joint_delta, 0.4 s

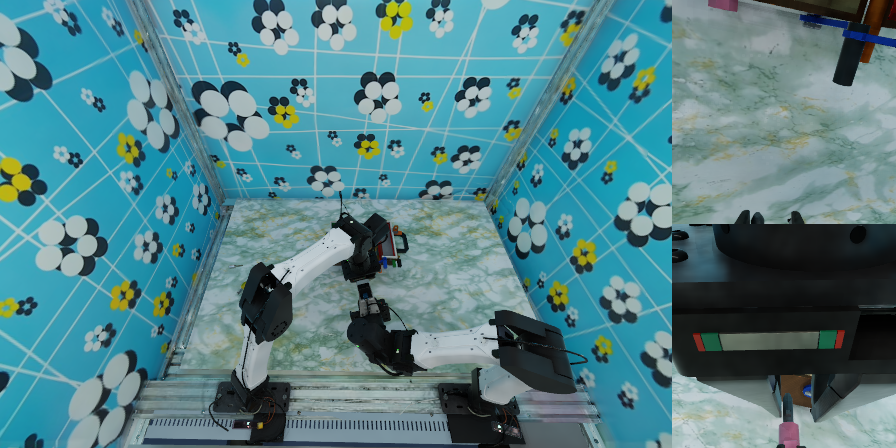R joints 76 92 41 18 64 19, 241 -4 153, 97 12 -23, 17 -97 18, 5. L joints -46 114 106 -73 6 -56, 286 -3 145, 3 -18 -98, 17 -97 18, 19. Camera -118 69 883, 64 1 -77, 1 -100 -1

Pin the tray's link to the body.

R500500499501502499495 L517514592418499517501
